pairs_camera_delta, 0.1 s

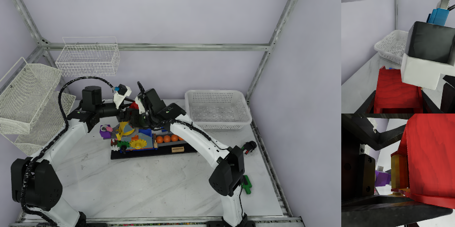R -162 42 781, -69 19 70, 72 12 68, 14. L -150 -28 805, 85 -12 52, 46 66 -59, 56. Camera 891, 1 -65 -76

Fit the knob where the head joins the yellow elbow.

R: position x=+0 y=+1 z=+0 rotation rx=-0.1 ry=+0.1 rz=+0.0 grip=+15 | L: grip=-42
